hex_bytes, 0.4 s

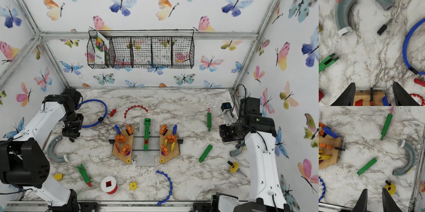R 275 650 377, -8 90 42, 98 0 18, 25. L -393 730 434, -17 98 7, -5 -8 100, 58. Camera 883, 0 78 63, 100 0 0

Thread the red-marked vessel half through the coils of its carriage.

800800800800800800B9F9B86F594A8A669263260D
